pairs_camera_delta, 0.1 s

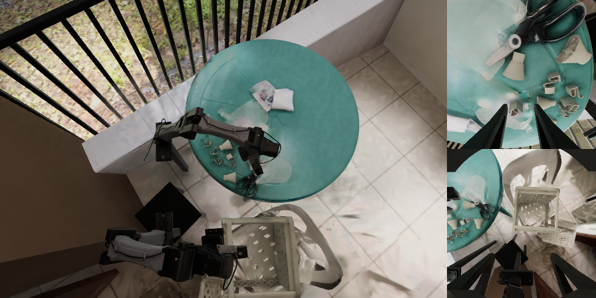R 2 337 804, 44 19 88, 10 96 -26, 92. L 120 22 1115, 1 22 98, -94 34 -6, 44. Camera 1180, 0 -28 -96

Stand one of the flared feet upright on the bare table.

R: position x=+0 y=+0 z=+0 | L: position x=+12 y=+21 z=-7 rotation rx=+1.4 ry=+1.5 rz=+11.9
